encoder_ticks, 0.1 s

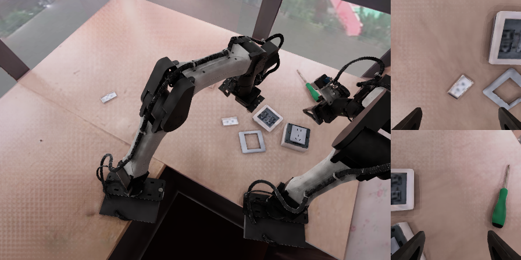R joints -34 102 66 -37 -39 -78, 364 -351 92, 54 39 -75, 71 -68 16, 76. L joints -44 125 112 -70 -2 -9, 327 -83 106, 11 -6 -99, -57 -82 -1, 93. Camera -114 6 733, 44 7 -90, 15 -99 0
1657,3214,2801,1627,1610,1159,76,1542,3469,3317,1254,2028,1941,93

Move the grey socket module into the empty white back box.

1664,3161,2818,1427,1693,964,76,1578,3406,3272,1193,2043,1992,94
